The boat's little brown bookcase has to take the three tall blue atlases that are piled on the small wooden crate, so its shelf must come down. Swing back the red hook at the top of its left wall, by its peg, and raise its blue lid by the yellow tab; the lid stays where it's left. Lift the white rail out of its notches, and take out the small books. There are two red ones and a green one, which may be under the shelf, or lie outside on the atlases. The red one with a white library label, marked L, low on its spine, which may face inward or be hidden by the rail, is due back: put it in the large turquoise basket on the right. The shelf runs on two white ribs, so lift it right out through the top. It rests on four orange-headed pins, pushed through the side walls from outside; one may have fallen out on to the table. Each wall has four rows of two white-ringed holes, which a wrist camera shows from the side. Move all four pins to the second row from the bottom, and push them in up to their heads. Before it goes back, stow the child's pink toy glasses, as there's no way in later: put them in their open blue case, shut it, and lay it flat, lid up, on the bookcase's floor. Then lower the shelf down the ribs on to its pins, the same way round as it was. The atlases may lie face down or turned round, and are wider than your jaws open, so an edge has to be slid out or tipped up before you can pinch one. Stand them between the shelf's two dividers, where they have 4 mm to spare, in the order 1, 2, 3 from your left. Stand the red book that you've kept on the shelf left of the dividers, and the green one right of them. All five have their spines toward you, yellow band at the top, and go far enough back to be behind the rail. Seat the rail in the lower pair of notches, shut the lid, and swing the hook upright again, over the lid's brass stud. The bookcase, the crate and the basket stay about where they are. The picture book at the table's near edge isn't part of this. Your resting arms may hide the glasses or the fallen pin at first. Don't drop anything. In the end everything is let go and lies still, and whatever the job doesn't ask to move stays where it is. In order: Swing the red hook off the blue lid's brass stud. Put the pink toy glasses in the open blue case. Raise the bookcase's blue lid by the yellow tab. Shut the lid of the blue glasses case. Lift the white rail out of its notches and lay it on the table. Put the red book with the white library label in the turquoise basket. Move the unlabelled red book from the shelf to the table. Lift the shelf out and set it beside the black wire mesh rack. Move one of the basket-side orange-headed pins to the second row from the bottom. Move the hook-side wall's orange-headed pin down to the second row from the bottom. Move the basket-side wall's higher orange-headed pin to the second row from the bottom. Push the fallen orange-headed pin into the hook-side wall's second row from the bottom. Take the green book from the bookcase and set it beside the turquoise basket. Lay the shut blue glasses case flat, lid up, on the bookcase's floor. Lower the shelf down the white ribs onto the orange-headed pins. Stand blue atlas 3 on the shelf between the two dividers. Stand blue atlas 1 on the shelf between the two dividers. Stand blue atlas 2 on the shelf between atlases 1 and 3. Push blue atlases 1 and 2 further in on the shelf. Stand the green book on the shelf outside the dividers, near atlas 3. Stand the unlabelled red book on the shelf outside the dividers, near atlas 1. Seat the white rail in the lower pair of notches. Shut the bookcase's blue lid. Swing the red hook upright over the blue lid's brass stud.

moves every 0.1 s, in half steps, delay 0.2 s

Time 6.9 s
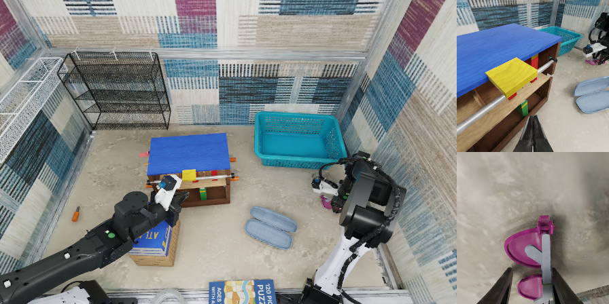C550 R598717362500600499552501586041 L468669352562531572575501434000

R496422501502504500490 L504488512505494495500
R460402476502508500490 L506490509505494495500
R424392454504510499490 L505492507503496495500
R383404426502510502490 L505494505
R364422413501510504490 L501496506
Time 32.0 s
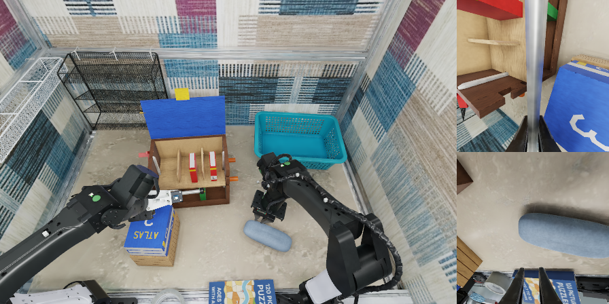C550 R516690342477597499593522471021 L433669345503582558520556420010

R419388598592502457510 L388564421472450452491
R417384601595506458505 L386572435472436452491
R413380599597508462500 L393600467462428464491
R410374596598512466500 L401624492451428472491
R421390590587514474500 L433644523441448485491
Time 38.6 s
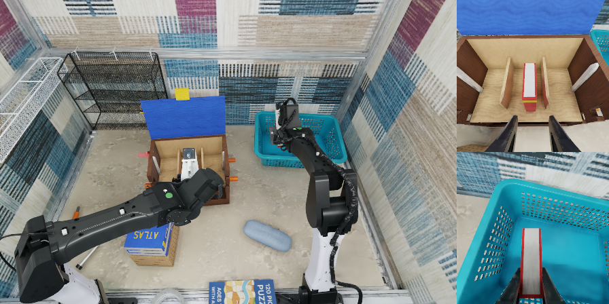C550 R552689429501570571599492506020 L471662365492552585600502508034

R535520575525504518490 L498496502
R514520548518502513490 L500496500
R503528530511500508490
R497512521511500506490
R497502519511500504490
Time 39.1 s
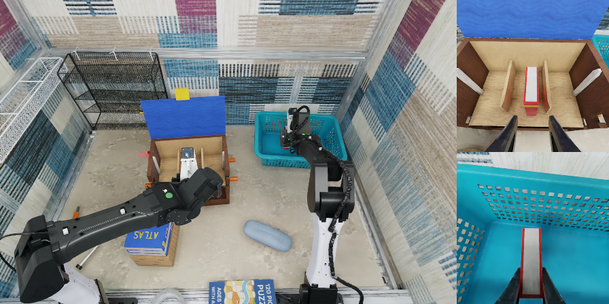C550 R558700435499569573600499503020 L470662366492551586600501509034

R498492523511500504490
R498490523511500504490
R497492521511500504490
R499492520511502504490
R499492518509502503490
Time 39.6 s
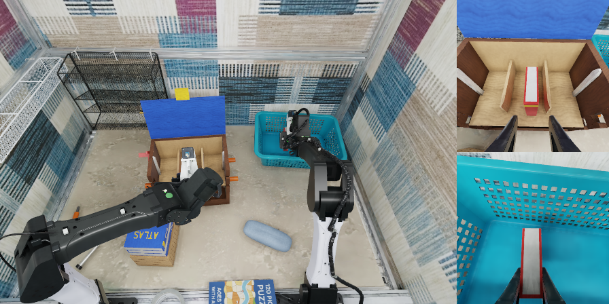C550 R558700436498568574600499503020 L470662366492551586600501509034

R500492512
R499492508
R499492506
R499492504
R501492504
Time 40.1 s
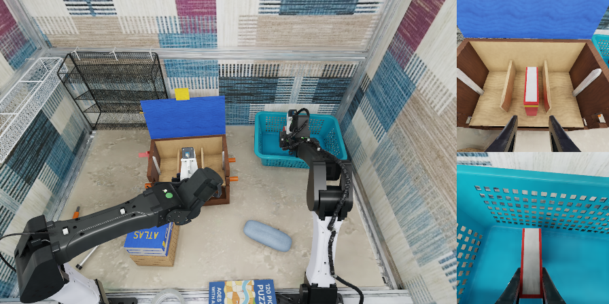C550 R558700438498565576600500502020 L470662366492551586600501509034

R501494504
R500494502
hold
hold
hold
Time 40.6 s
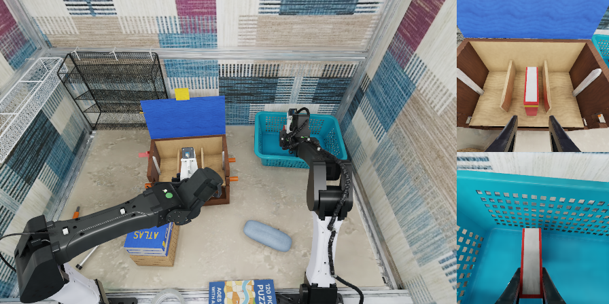C550 R558700438498565576600500502020 L470662366492551586600501509034

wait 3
R500500500498500500516 L502514524
R500500500498500500516 L506526550502504498500
R500500500498500500515 L502534561500502498500
R499506496 L503544558498500500500
R500490474 L514540538
R501468455 L520532521
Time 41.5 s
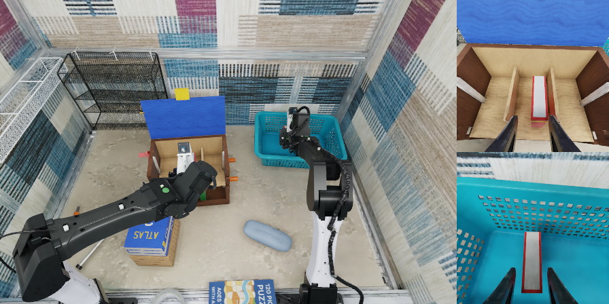C550 R558698439498564577600500502035 L467663373490550586599501512034

R502462447 L520520511
R500448449 L520516509
R501444469 L517518507
R501460480 L515518506
R501478484 L511512502
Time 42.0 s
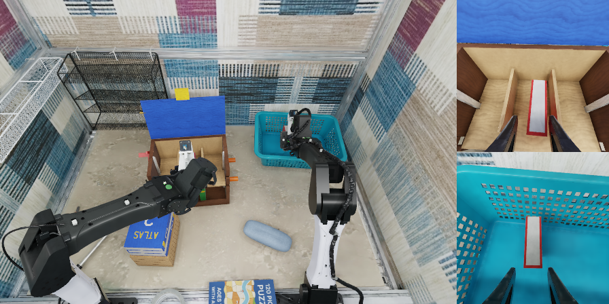C550 R558695433498565576600500502035 L468666375490551585599501511034

R501488484 L506506501
R502484488 L502502500500502500465
R501480494 L500502500500502500465
R502484498 L500502498500500500481
R502496500 L500502498500500500481
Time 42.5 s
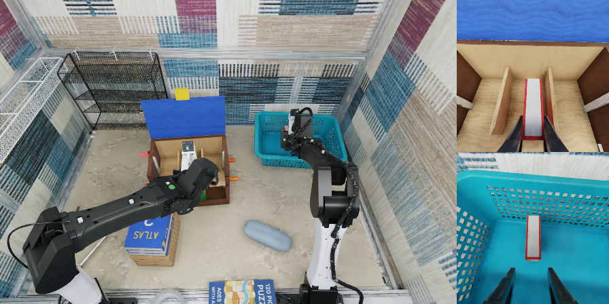C550 R558693431498565576600500502035 L469667376491551586600501510019

R502506500 L498502498500500500481
R502508500 L497472484500498498490
R502508500 L497442468502496498490
R500506500 L491444443505492493490
R500506500 L487446423510486488490
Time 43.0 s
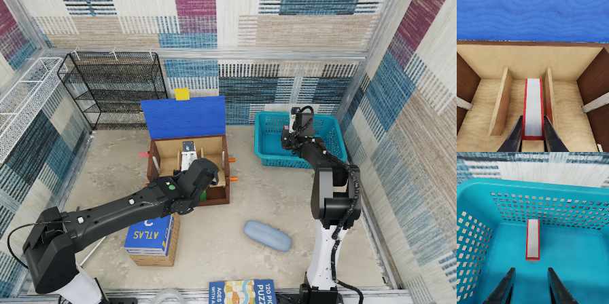C550 R558692431498565576600500502035 L470667374491552585600501509019

R500506500 L454436402527474465490
R500506500 L423432389538462449490
R500504500 L384432387543464452490
R500504502 L371424393548466462490
L356436412540478487490
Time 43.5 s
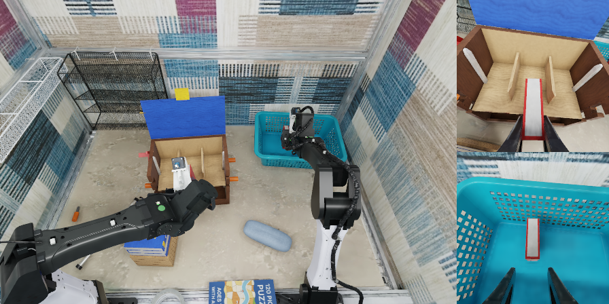C550 R558692431498565576600500502035 L462660353494543590597481516019

L354448426532488511490
L350466462519492531490
L350478490509496545490
L359488531505494544490
L372496561502496536490
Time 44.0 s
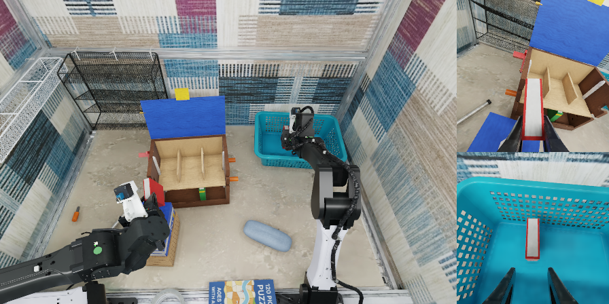C550 R558692431498565576600500502035 L433654342487528595597482518019

L395514588498496523490
L415528603496498513490
L422538608497502505490
L421538610498504500490
L415516613502506500490
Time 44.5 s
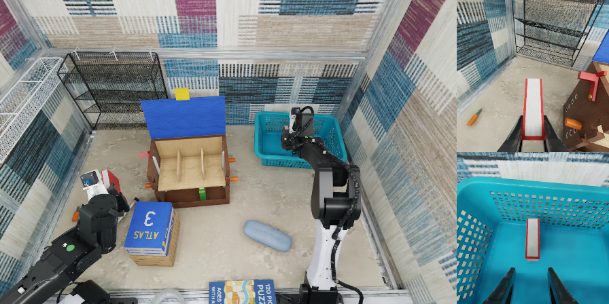C550 R558692431498565576600500502035 L406663356467533588593497536019

L414494619508508499490
L412486620510510498490
L407480625514510500490
L403484623514512502490
L398496622512514502490
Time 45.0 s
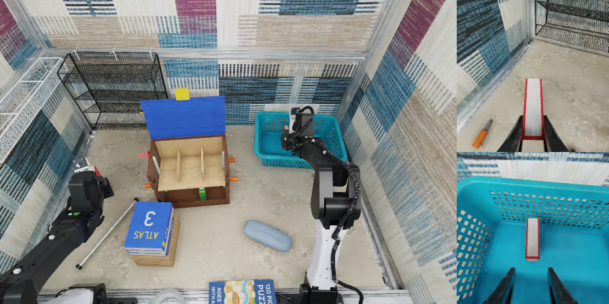C550 R558693431498565576600501502035 L380682376461549578590502543019

L397502616512514502490
L397504614514514502490
L414506597517512503490
L429508585517510505490
L462514551513508506490
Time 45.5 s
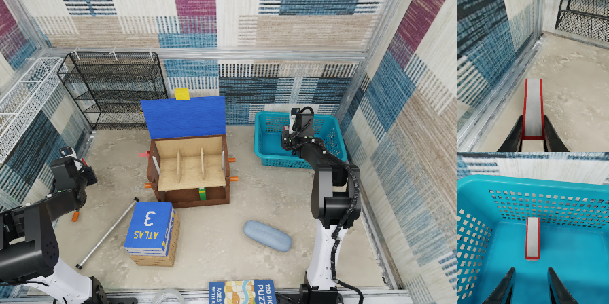C550 R558693431498565576600501502035 L360695392464555576591501542019

L482518529511504504490
L494502515509504505490
L496498511507502503490
L497498507
L497498507
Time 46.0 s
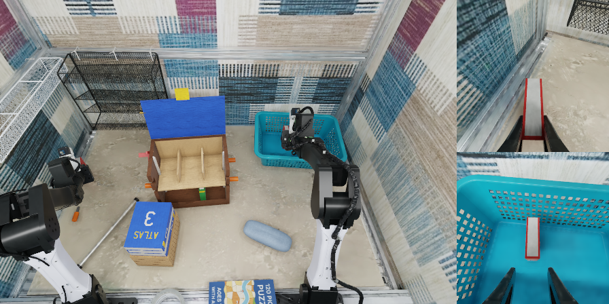C550 R558693431498565576600501502035 L355700396465552578591501540019

L497498507
L497498507
L497498505
L498498502
L498498502
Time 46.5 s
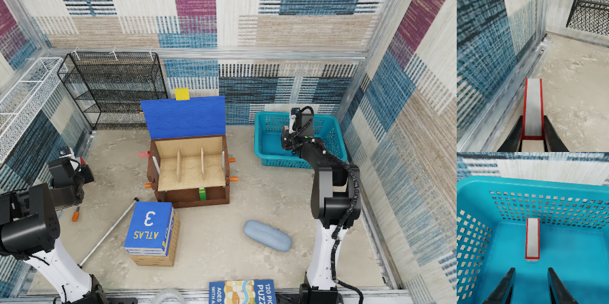C550 R558693431498565576600501502035 L355700397465551578592501540019

hold
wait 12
L500498500500500500517
L500498500500500500517
L500498500500500500515
L500496500
